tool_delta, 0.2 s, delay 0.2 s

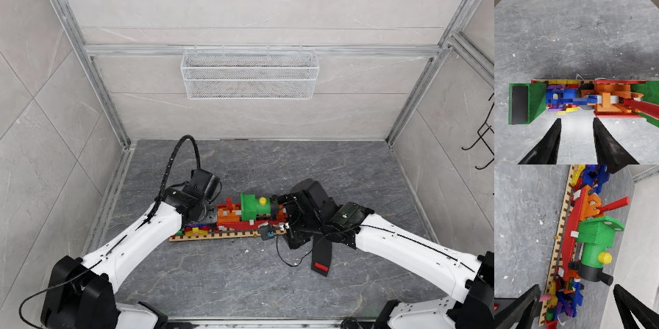R 104 708 389, -44 77 46, -27 -60 75, 93. L -129 736 423, -1 89 46, 100 -3 8, 41. Camera 888, 1 77 64, 100 -1 0

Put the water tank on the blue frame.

R440466489519486507501 L511502482498505498501
